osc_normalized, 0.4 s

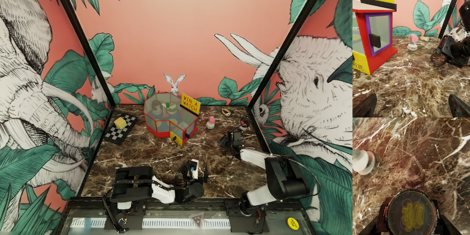R 367 -276 51, 68 -8 -73, -48 -80 -37, 68. L 180 -60 125, 92 -35 -17, -33 -93 15, 91. Camera -122 58 874, 65 0 -76, 1 -100 1

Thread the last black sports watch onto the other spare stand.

[0.248, 0.202, 0.002, -0.297, -0.133, 0.303, -0.25, 0.000, 0.000, 0.000, 0.000, 0.000, 0.000, -0.99]
